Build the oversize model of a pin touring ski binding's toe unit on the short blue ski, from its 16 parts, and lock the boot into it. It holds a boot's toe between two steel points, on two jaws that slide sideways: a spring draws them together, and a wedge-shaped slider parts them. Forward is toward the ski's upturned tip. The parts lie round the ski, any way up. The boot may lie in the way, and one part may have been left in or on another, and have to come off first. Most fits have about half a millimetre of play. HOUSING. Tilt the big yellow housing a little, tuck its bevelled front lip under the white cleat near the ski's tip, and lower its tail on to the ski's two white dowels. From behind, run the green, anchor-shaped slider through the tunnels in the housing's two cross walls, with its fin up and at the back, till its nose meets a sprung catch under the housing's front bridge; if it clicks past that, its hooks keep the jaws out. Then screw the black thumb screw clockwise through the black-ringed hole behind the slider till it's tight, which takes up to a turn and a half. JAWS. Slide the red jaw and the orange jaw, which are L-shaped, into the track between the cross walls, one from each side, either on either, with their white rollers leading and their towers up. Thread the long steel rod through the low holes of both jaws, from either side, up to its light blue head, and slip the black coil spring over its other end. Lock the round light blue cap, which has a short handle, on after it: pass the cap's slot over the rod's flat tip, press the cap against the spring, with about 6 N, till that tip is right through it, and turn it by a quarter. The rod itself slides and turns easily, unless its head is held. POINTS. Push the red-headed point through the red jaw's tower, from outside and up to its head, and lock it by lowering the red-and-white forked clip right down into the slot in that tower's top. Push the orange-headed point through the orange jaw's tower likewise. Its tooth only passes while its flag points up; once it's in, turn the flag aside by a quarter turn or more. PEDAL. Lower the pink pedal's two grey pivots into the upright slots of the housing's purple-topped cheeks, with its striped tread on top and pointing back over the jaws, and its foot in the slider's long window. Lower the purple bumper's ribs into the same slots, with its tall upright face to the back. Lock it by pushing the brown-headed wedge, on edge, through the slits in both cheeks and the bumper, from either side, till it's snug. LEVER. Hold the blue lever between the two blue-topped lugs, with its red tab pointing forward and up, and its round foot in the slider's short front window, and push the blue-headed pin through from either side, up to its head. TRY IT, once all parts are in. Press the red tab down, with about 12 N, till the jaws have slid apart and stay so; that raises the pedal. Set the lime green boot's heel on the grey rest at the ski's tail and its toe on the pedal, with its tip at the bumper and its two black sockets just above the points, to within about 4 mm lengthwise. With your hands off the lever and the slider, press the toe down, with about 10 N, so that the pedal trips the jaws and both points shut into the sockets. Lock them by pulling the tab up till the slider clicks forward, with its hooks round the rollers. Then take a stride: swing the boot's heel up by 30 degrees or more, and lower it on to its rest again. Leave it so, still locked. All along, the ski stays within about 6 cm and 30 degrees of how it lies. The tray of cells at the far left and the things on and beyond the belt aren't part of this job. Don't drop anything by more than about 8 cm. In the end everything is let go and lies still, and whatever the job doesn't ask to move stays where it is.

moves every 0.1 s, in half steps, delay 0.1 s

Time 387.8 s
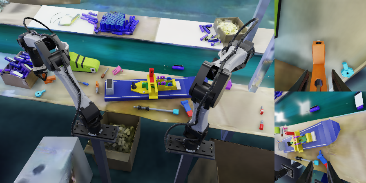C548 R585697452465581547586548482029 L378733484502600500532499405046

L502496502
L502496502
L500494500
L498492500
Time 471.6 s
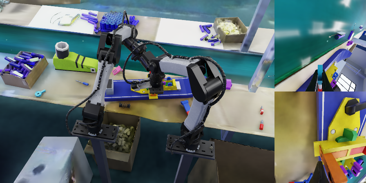C548 R523726450499597525494475597000 L521731512570568478570429505009

L503500493
L504498487496502501492
L504498487
L505498481
L505498477
L506498471
L500500500500500500492
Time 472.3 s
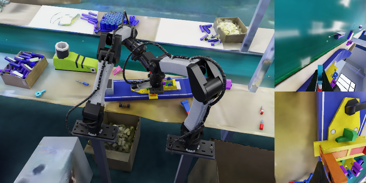C548 R523726450499597525494475597000 L521731512572566479568427505009

L500500500500500500492
hold
hold
hold
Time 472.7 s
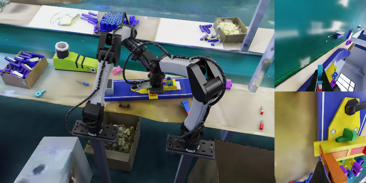C548 R523726450499597525494475597000 L521731512572566478568427504009

L500498500501500504492
L498496500
L498496502501500508492
L496494503502500510492
L496494503503500508492
L496494503
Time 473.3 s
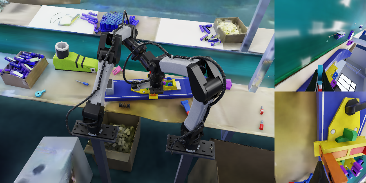C548 R523726450499597525494475597000 L521731512570568478571429504009

L496494503
L496494503
L496494503
L496494503
L496494503
L496494503
L497496496500502502492
L498496490496502503492
L500496490
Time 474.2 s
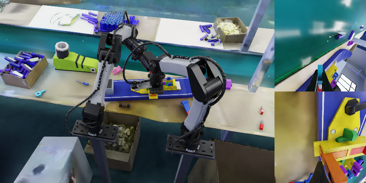C548 R523726450499597525494475597000 L521731512569569478571430504009

L500496490
L500496488
L500496486
L500496484
L499496482
L501496480
L500496476
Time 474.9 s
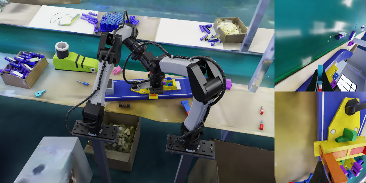C548 R523726450499597525494475597000 L521731512569569479572431505009

L502496471
L503496467
L503496465
L502496463
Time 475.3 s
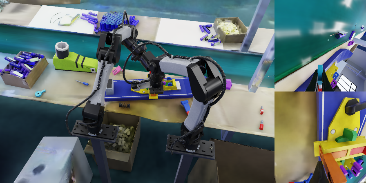C548 R523726450499597525494475597000 L521731510569569479571430505009

L504496463496504501492
L504496463496504501492
L504496463496504501492
L504498463494504501492
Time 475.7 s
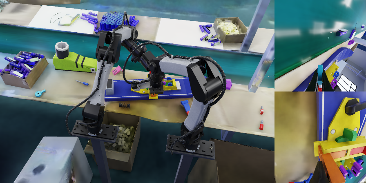C548 R523726450499597525494475597000 L521731507569569479571430505009

L502498463494504501492
L502496463
L502496461
L504498459494502501492
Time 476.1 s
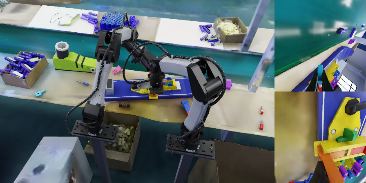C548 R524726449499597525494475597000 L521731505569569479571430505009

L504498459
L504498461
L502498463494504501492
L502498463494504501492
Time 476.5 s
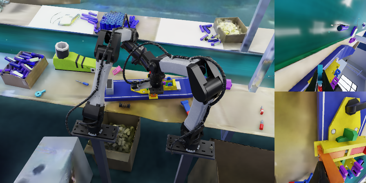C548 R524726449499597525494475597000 L521731502569569479571430504009

L502498461494504501492
L502498457494502501492
L502498459494502501492
L502498459494502501492
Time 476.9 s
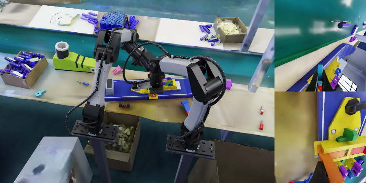C548 R524726449499597525494475597000 L522731499569569479571430504009

L502498463494502501492
L502498463
L502498463
L502498461
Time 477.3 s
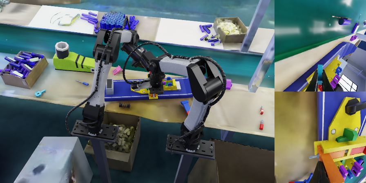C548 R524726449499597525494475597000 L522731497569569479572430504009

L502498461
L502498461
L502498461
L502498461
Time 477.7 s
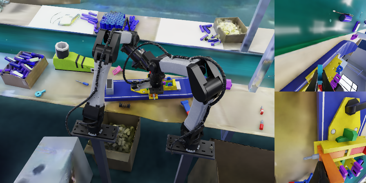C548 R523726450499597525494475597000 L522731494569570479572430504009

L502498461
L502498463
L502498463
L502498463
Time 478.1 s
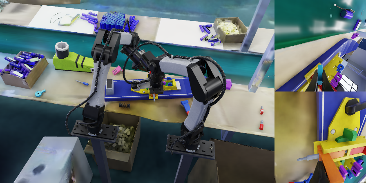C548 R523726450499597525494475597000 L522730492569570479572430504009

L502498461
L502498461492502499492
L502498463490504500492
L501498467490502500492
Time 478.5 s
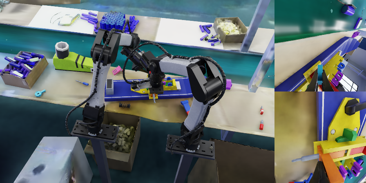C548 R523726450499597525494475597000 L522731490568570479572431504009

L501498469490502500492
L501498469490502500492
L501498469490502500492
L501498469490502500492
L501498469490502500492
L500498474490502500492
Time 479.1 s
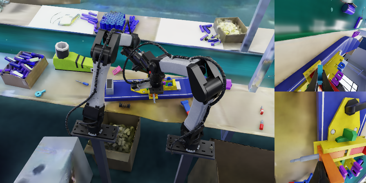C548 R523726450499597525494475597000 L522731489568570479572431504009

L501498478492502499492
L501498478492502499492
L501498480492502499492
L501498480490502502492
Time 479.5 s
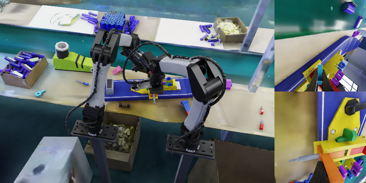C548 R523726450499597525494475597000 L522730489569570479572430504009

L501498480490502502492
R498500502 L500498488494502501492
R499498506 L501500494496500501492
R499498508 L501500496498500502492
R498496512502500500500
R498496514504500501500 L501498496
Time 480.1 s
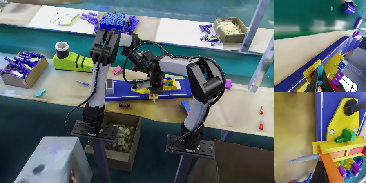C548 R523726451499597525494475597000 L522731489569570479572430504009

R498496516 L501498496
R497496519 L501498496
R496496515 L501498496
R496496513
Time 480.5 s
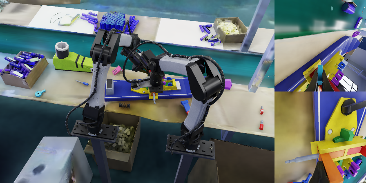C548 R523726451499597525494475597000 L522731489569570479572431504009

R496494515507500503500
R496494513507500503500
R496494513507500503500
R496494513507502503500
R496496513507502503500
R496494513507502503500
R496496513507502503500
R496496513507502503500
R496496513507500503500
R486484514507500503540
R474474516506500501540
R464456530512502502534
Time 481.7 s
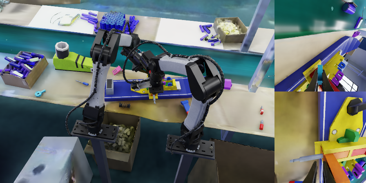C548 R524727446501599517491483598038 L522731489568570479572431504009

R450438560523504507510
R447426565528502510506
R446418571532502513500
R456422569532502511500
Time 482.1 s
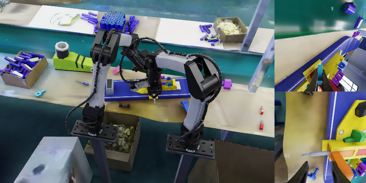C548 R521721445503599513493487599046 L522731489568570479572431504009

R464424566532502509500
R467422560532500509500 L501498496
R470418555534500509500
R479436497521500505500
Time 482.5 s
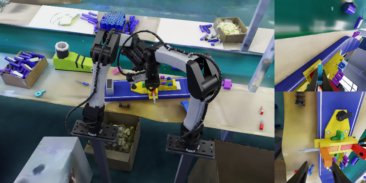C548 R516709455497596528495472596047 L522731489568570479572431504009

R502470417497500496500
R518506352480504503500
R533534317469508511500
R547566303460512516500
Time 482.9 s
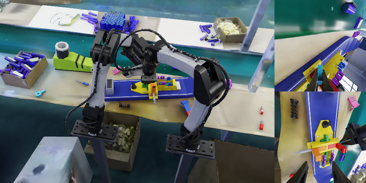C548 R514705444491594533497467594048 L522731489568570479572431504009

R541580304455514523500
R485594365454514527500 L501498496
R433600429454514529500 L501498496
R392590496456514531500
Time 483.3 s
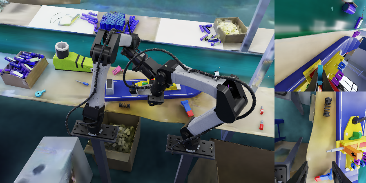C548 R513718426478596519508482598048 L522731489568570479572431504009

R379584527458512533500
R388566535468508527500
R391538541478506526500 L501498496
R402518537485502519500
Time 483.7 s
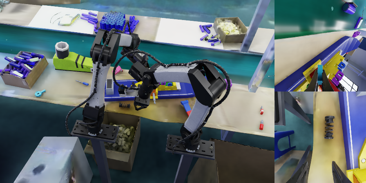C548 R498730434470595509514495599048 L522731489568570479572431504009

R421514528485500510500 L501498496
R449514512484498504500
R467514499484498500500
R489516481483498496500 L501498496
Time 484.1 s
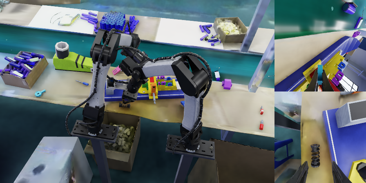C548 R485730444463592511515494599048 L522731489568570479572431504009

R500516472483498494500
R507516465481498495500
R509516464481498493500
R509516464481498493500
R509516464483498493500
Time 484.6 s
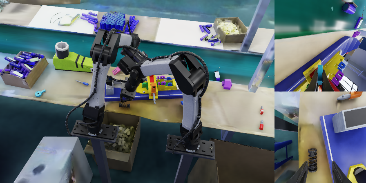C548 R485730444463592510515495599048 L522731489568570479572431504009

R511516464483498493500
R512514472487498494500
R509510478491498495500
R506506485495498497500
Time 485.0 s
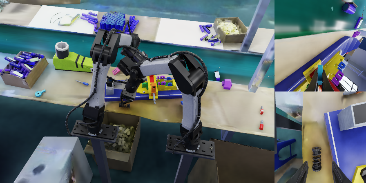C548 R486731441465593505515501599048 L522731489568570479572431504009

R503504491
R501504494 L501498496
hold
hold
